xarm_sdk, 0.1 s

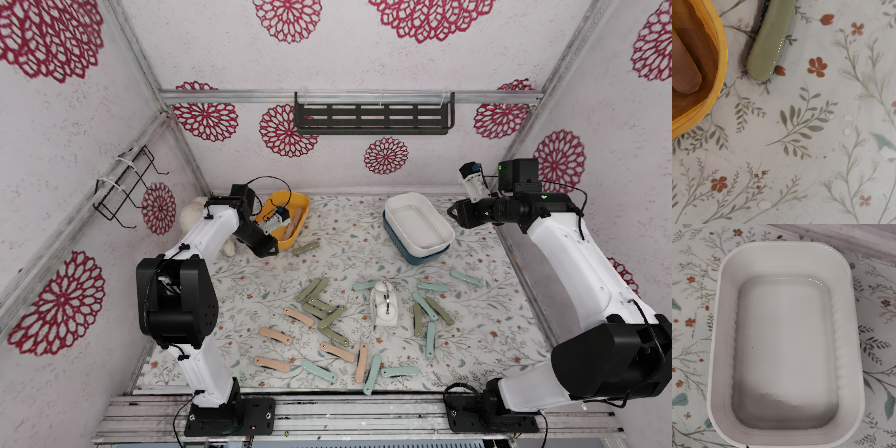R 423 -263 272, 65 25 -71, 35 -94 0, 35. L 406 251 120, 19 -29 -94, -74 -67 5, 32. Camera -58 64 792, 64 -1 -77, -1 -100 1
right.set_servo_cartesian([422.7, -263.4, 271.6, 180.0, -44.4, 20.8])
right.set_gripper_position(320)
left.set_servo_cartesian([405.6, 250.5, 119.7, 176.7, -20.1, -46.5])
left.set_gripper_position(296)

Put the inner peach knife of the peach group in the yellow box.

right.set_servo_cartesian([422.7, -263.5, 271.5, 180.0, -44.4, 20.8])
right.set_gripper_position(324)
left.set_servo_cartesian([334.4, 257.5, 131.1, 180.8, -19.3, -70.3])
left.set_gripper_position(286)
